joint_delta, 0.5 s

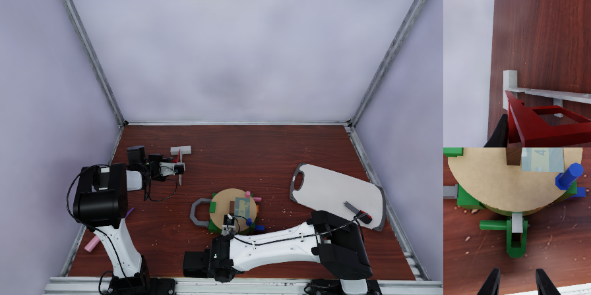R joints 86 113 80 -61 31 92, 103 40 72, 49 -8 -87, -9 -100 5, 35. L joints 8 106 48 21 33 91, 454 273 75, 73 -45 -51, -59 -6 -80, 17. Camera -155 47 862, 66 2 -75, 1 -100 -2

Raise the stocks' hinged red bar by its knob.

R500500500500500500499 L499488612313498503499
